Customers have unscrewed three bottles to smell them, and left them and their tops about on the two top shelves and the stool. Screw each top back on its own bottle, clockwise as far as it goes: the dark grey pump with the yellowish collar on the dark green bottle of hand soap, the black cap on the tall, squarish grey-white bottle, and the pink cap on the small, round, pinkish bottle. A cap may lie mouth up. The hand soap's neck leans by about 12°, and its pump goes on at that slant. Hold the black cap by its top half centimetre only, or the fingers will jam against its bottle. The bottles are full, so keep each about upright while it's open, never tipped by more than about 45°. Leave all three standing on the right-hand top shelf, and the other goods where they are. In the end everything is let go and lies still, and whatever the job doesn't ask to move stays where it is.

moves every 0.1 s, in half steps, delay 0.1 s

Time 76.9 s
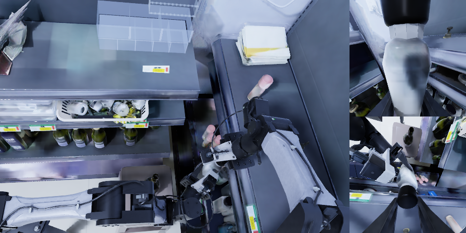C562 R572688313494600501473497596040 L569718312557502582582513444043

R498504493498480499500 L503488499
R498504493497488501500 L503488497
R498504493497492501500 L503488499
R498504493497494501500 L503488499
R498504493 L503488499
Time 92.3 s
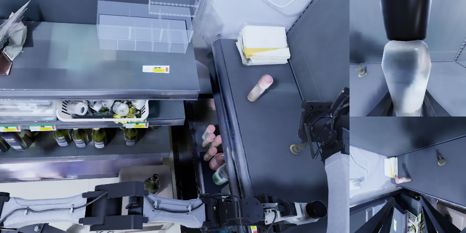C562 R620647332531566569514568428054 L613677268600504498499497400043

R499504497 L520454490500500481490
R499504497 L518454489500500481490
L515450493500500481490
L510448495500500481490
L505444498499498478490
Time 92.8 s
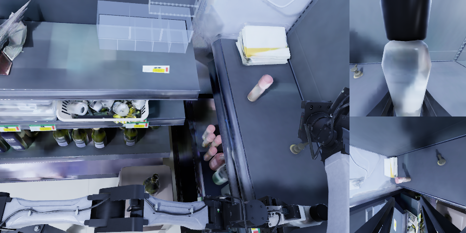C562 R620647332531566568513568428054 L616679267600505497498497400043

L505440498500498477490
L504438499500498477490
L504438499500498477490
L504440499500498477490
L502448501501498479490
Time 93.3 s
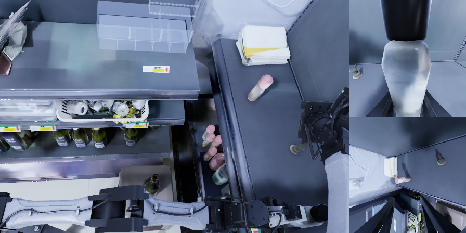C562 R620647332531566568513568428054 L617678266600504497497497400043

L502458501499498483490
L499470502500498487490
L499480504501498492490
L499490504
L501498504
